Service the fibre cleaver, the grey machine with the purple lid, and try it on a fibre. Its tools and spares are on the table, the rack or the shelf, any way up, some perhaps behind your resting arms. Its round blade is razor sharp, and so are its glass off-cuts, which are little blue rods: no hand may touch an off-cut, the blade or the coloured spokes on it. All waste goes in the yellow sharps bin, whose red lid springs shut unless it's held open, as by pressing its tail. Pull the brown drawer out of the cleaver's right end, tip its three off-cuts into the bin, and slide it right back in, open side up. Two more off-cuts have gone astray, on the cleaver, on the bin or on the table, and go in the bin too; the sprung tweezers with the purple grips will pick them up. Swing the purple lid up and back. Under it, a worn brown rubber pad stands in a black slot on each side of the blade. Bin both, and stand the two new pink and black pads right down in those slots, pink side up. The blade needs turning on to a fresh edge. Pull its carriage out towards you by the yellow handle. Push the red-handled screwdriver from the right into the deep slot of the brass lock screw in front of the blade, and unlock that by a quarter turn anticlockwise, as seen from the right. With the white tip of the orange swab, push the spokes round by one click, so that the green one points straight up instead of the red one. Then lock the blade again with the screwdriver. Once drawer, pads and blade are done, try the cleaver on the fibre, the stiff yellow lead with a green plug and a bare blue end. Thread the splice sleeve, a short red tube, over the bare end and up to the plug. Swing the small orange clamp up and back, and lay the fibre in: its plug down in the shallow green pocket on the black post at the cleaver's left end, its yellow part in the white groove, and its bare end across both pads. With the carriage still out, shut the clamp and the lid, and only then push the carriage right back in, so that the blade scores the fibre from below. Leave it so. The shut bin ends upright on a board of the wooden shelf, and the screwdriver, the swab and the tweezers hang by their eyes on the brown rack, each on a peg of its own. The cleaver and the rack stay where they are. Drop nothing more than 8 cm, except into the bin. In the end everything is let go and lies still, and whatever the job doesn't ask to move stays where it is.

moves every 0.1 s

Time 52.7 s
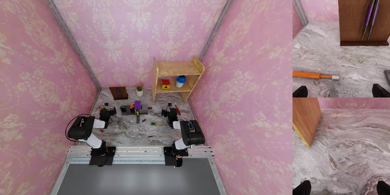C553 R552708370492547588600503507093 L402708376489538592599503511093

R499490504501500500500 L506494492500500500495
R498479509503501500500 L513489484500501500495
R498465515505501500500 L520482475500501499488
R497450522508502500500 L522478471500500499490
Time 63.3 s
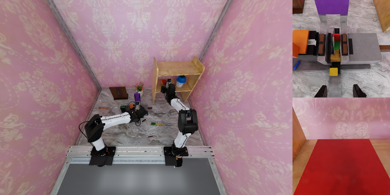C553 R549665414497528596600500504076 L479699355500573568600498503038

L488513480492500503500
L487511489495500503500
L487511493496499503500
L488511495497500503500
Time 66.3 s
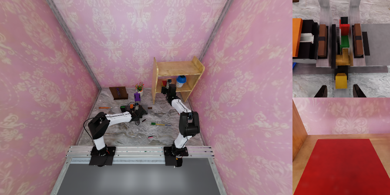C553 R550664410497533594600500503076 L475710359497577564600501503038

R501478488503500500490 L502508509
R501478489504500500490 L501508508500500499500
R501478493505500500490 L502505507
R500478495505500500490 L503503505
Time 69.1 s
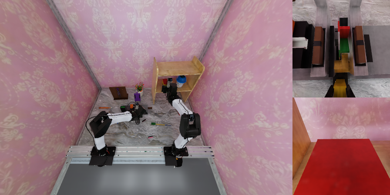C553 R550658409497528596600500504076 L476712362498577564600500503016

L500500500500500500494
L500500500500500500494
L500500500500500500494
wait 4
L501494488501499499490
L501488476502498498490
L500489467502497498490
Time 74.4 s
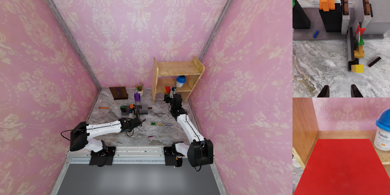C553 R549655377498526596600499503076 L464700334500578562600498503032

R476525474497502501490 L463501504497504503500
R476525478498503501490 L466502504497504502500
R472525479499504501490 L463504503497504503500
R471524478499503502490 L464505504498504502500
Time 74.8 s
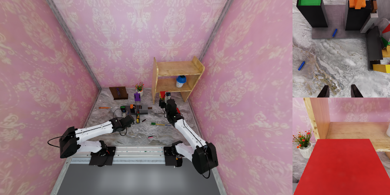C553 R537662369495529596600499506076 L450701334499580560600499503032

R472521479500504502490 L467505505498505501500
R475518479501505502490 L469507505498506501500
R484514486501506502490 L480505505499506501500
R485516485501506502490 L488506505499507501500
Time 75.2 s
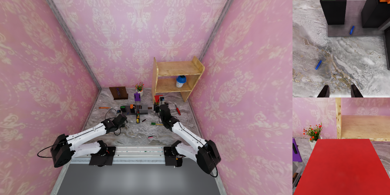C553 R527666362493529595600499508076 L439703334499582557600500502032

R484518483501507502490 L494507506500506500500
R477523477501507501490 L492509507500505500500
R484521483500506501490 L496506507501504500500
R486523485499507500490 L500501507502504499500
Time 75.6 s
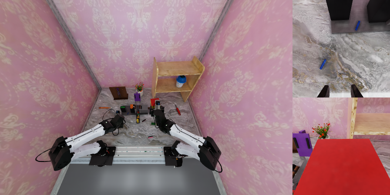C553 R517669355492527596600501508076 L435706333499583555600501500032

R486525484499508499490 L504497508503503499500
R480529479499508499490 L504497508503502499500
R484528482498506498490 L503497508
R488528483498508498490 L503498507
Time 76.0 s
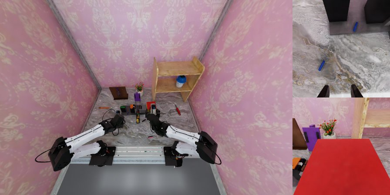C553 R509673349492527596600502508076 L436706334501582557600500498032

R488528482499509498490 L502499506
R482530477499509497490 L502500504
R486525482499507497490 L501500503
R488520484500508497490
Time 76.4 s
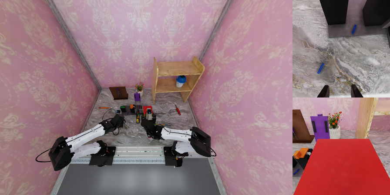C553 R501680342492529595600503507076 L436706335502582558600500497032

R488517484501509498490
R481521478501509496490
R487521481500507495490
R491523482501508493490
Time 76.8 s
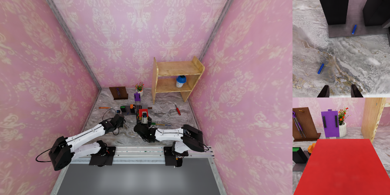C553 R491683337492530595600507507076 L436706335501582557600500497032

R493522482502509493490
R486525477503509491490
R492522481502507491490
R496522482503507490490
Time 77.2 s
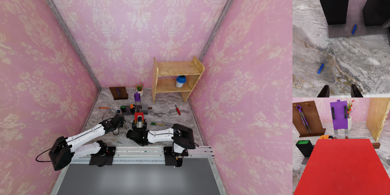C553 R481688330492532595599510505076 L436706335501582557600500497032

R498521482505508489490
R491523477506508488490
R497520481506506488490
R505525485507506487490
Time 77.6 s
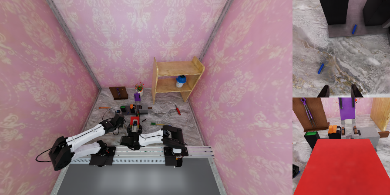C553 R472693323493534594599512503076 L436706335501582557600500497032

R512529490508507486490
R513535495509506485490
R515538496509504485490
R520536500510503485490
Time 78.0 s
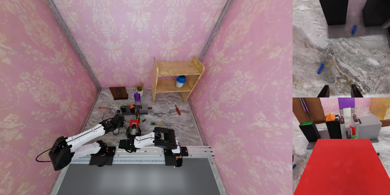C553 R470703321497536593599512499076 L437705336502582558600500497032

R521536502510503486490
R523528502510502485490
R523526503510502485490
R523523503510502485490
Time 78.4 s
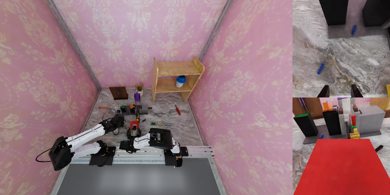C553 R469711321496536593599514499076 L437705336502582558600500497032

R522524503510502484490
R525522503510502483490
R527519503510502482490
R527517503510502483490
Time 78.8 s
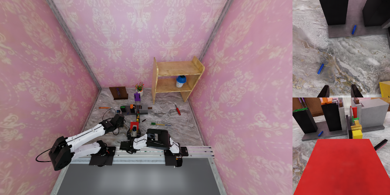C553 R469715321496535593599515499076 L437705335502582558600500497032

R526517503510502482490
R527515503510502482490
R528515504510502481490
R528515504510502481490
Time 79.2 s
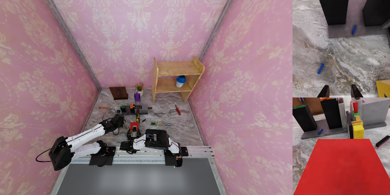C553 R468718321496535594599516499076 L437705335502582557600500497032

R528516504510502481490
R529515503509502481490
R529515503508502481490
R530515502507502480490
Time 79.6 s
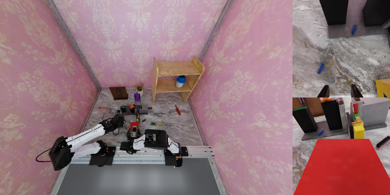C553 R468718321496533594599517499076 L437705335502582558600500497032

R530515502507502480490
R530515502507502480490
R530515502507502480490
R528514502506501481490
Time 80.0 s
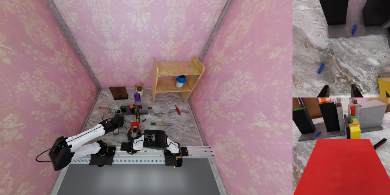C553 R471719322499528596599512498076 L437705335502582557600500497032

R522511501503501485490
R515509500500500488490
R511509499498500491490
R508509499497500493490
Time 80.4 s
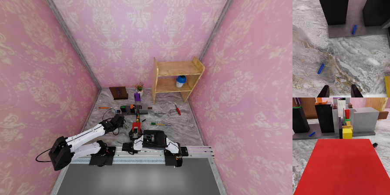C553 R474719322502525597600503497076 L437705335502582557600500497032

R505508499497500496490
R502507499497500498490
R500506499496499500490
R500506498496499500490
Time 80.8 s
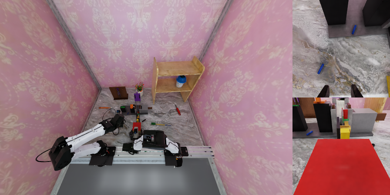C553 R475720322503524597600500497076 L437705335502582557600500497032

R499506498496499500490
R499506498497499500490
R500505499497499500490
R500505499497499500490
R500505499497500500490
R500505498497499500490
R499505498497499500490
R499505499497499500490
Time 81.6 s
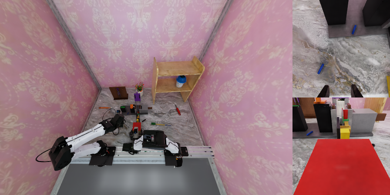C553 R475719322503524597600500497076 L437705335502582557600500497032

R500505499497500500518
R500505499497500500518
R499503499498500500513
R497493501
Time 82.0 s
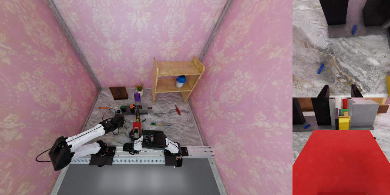C553 R476723321503529596600500497092 L437705335502582557600500497032

R497492501
R497492501
R495478497502500502500
R494464492502500503500
R493455489502499504500
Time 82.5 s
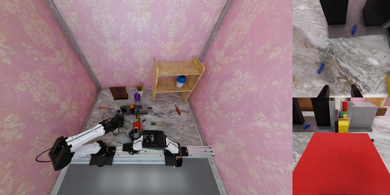C553 R476720321504529596600497497092 L437705335502582557600500497032

R491445488502499506500
R493442489502498505500
R496453492502499504500
R497454500501497501500
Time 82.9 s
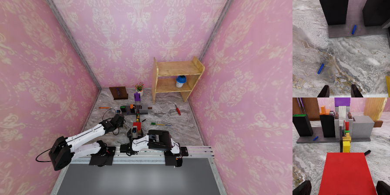C553 R474707318502530596600500498092 L437705335502582557600500497032

R496453506500495499500
R494455515498487497500
R494461522496481496500
R496473528495478493495
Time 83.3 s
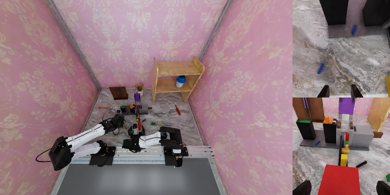C553 R477698322494535594599493509091 L437705335502582557600500497032

R489478528495476494495
R484479526494474495493
R484478525494474496500
R482475525494473497495
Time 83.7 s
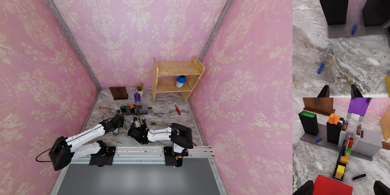C553 R478696332481546587594485529084 L437705335502582557600500497032

R482474523494471497500
R482476521494470496495
R482476521494469496500
R480474520494469497495
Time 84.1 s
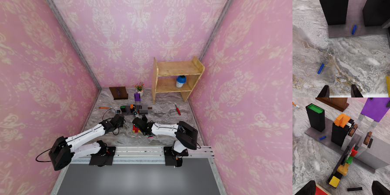C553 R479695341467558574584481552078 L437705335502582557600500497032

R479471520494468497500
R480470519494468498495 L509494493499498495500
R481473519494468497500 L519487487498496490500
R483480517494469496495 L528481480496493484492
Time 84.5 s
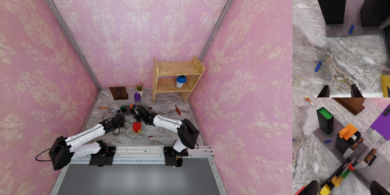C553 R477689350454567559568483572073 L440703334504582557600496499030

R484488515494470495500 L533478475496490480492
R487493508495475496500 L524484478495490482500
R488491508495475496500 L523488476494488482495
R488489511495475496500 L525489474493487481495
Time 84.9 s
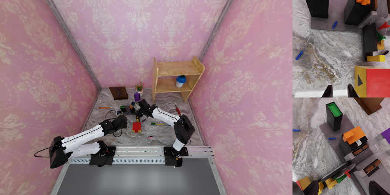C553 R476689355449576541549487586071 L449697328515582555597478506021

R488487512497479498500 L522490478495489484500
R491489514496479498494 L525490478495489482495
R493492512495477496494 L526492477494487480495
R492492511496480498500 L521494481495489483500
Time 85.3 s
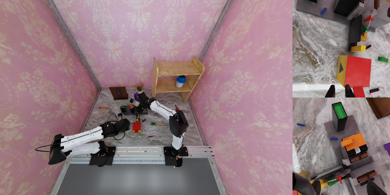C553 R475688362447581526533490594065 L458695320525582552591463515016

R494493513496479498500 L525494480495488481495
R496495511494477496500 L529494480496487479495
R493493509496481498500 L525494484497489483500
R496497508495481498493 L525497486497489483500
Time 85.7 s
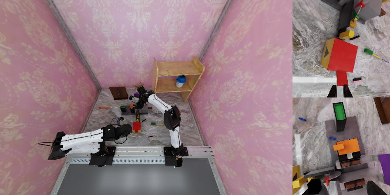C553 R474688368448585513516494599064 L466694313534580549583450525011

R498500503494482497493 L522499490498488484500
R495499508495482498500 L522499490498488484500
R497500505495486498500 L518500491499491487500
R498504499496490499500 L511506496500492491500
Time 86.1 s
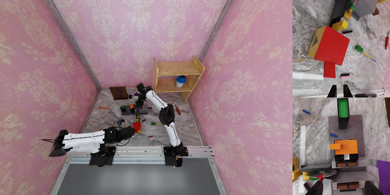C553 R474689372451587503503499600059 L472692309541576550573440533011

R496506496497493501500 L507511499500494494500
R494506497498495502500 L504515499500496497500
R492506502500496504500 L502515499501497499500
R491507504500497504500 L503513498501498499500
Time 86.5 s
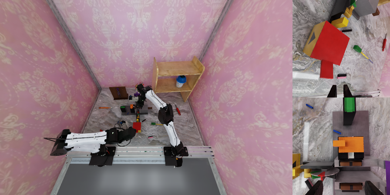C553 R474692371453588498499502600059 L475695309542575551569437536011

R490505505501497504500 L503513498
R489505506501498504500 L502514499501498499500
R489504507502498505500 L500513499
R489499507502498505500 L499510499
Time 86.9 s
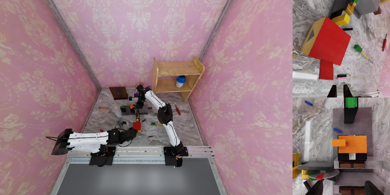C553 R474695371454589496499504600059 L476697309543575551568436537011

R489495506503498506500 L498507499
R490495505503498506500 L497506499
R491495504502498505500 L496507499
R491495504502498505500 L496507499
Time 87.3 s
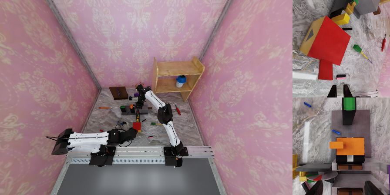C553 R473695372453588497498503600059 L476698309543574551567436537011

R493496503502498504500 L497506499
R494496503502499503500 L498503500
R496497503
R498498502
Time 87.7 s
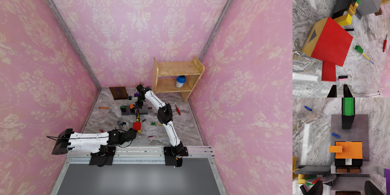C553 R472694373450587498497501600059 L475699309542574552567436537011

hold
hold
hold
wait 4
R499512501498502499500 L503506501500500499500
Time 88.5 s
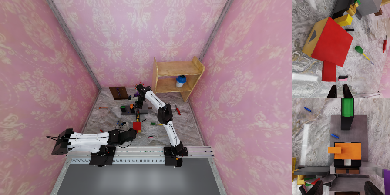C553 R471694373450587498497501600059 L475699309542574552567436537011

R498524503497503499500 L507512503501500498500
R498524503497503499500 L507511503
R499527502497503499500 L506510503
R499526502498502499500 L506507504
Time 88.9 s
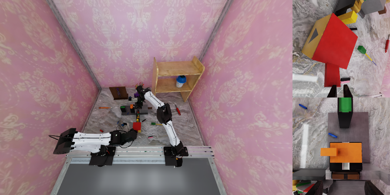C553 R471700374450587497498502600059 L477703309543574553567435537011

R500516500 L504512503
R501508499500502500500 L502515502
R502504498 L501516501
R502502498 L501514501
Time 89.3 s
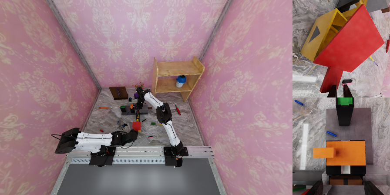C553 R471704374451587497499503600059 L477707309543573553566434537011

R501496499 L501510501
R501496500501501501500 L500509501500500501500
R501498500 L499508501
R501500501501500500500 L498510501500500502500
